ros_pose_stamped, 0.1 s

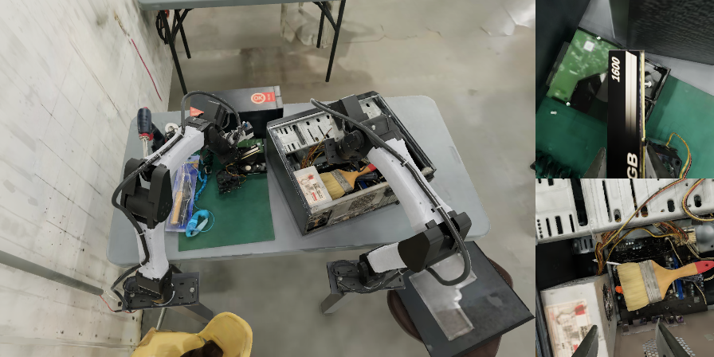R 293 -222 249, 42 4 -91, 10 -99 0, 44. L 416 76 99, 20 -41 -89, -89 -46 1, 31. Camera -187 -2 979, 50 -3 -87, -7 -100 -1
right_pose: {position: {x: 0.2926, y: -0.2220, z: 0.2492}, orientation: {x: -0.975, y: -0.051, z: -0.214, w: 0.011}}
right_gripper: {position: 0.0436}
left_pose: {position: {x: 0.4159, y: 0.0757, z: 0.0992}, orientation: {x: 0.831, y: -0.506, z: 0.195, w: 0.126}}
left_gripper: {position: 0.0307}

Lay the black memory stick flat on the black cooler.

right_pose: {position: {x: 0.2927, y: -0.2220, z: 0.2490}, orientation: {x: -0.975, y: -0.051, z: -0.214, w: 0.011}}
right_gripper: {position: 0.0448}
left_pose: {position: {x: 0.4138, y: 0.0764, z: 0.0983}, orientation: {x: 0.843, y: -0.483, z: 0.203, w: 0.119}}
left_gripper: {position: 0.0202}
